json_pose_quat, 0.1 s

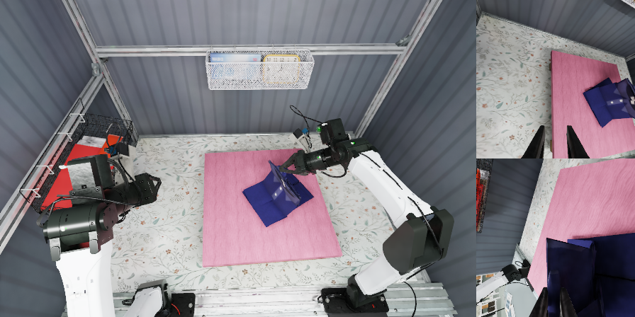R 344 -91 262, 16 80 -58, 36 -59 -72, 11. L 227 280 373, 74 -25 -63, 1 -93 37, 22. Camera -111 73 882, 63 -2 -78, -3 -100 0
{"right": {"position": [0.344, -0.091, 0.262], "rotation": [0.432, -0.880, -0.129, -0.153], "gripper": 0.011}, "left": {"position": [0.227, 0.280, 0.373], "rotation": [0.173, 0.899, 0.082, 0.394], "gripper": 0.022}}

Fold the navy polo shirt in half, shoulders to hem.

{"right": {"position": [0.359, -0.112, 0.248], "rotation": [0.534, -0.825, -0.118, -0.142], "gripper": 0.000}, "left": {"rotation": [0.172, 0.898, 0.082, 0.395], "gripper": 0.023}}
